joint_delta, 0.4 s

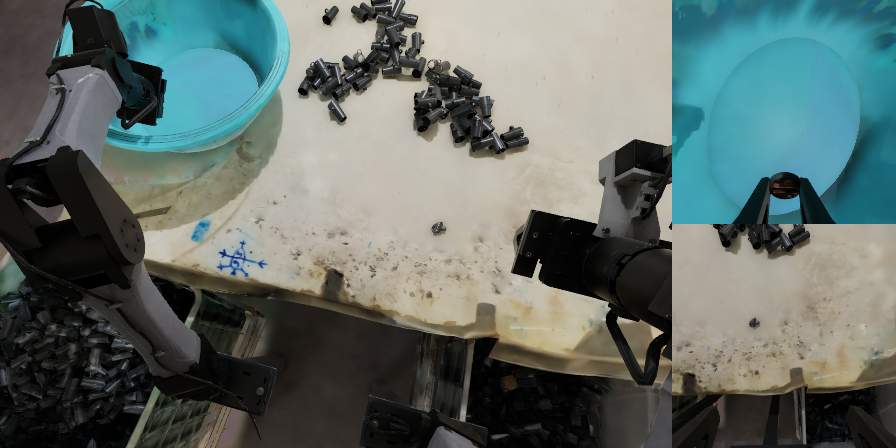R joints -13 76 98 -84 -5 -11, 275 -234 303, 47 -1 -88, -1 -100 1, 92. L joints 30 120 101 -38 1 -65, 467 456 112, 47 25 -84, 87 1 49, 22. Camera 103 -8 700, 32 8 -94, 25 -97 0

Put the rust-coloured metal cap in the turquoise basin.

L484630636416495523495
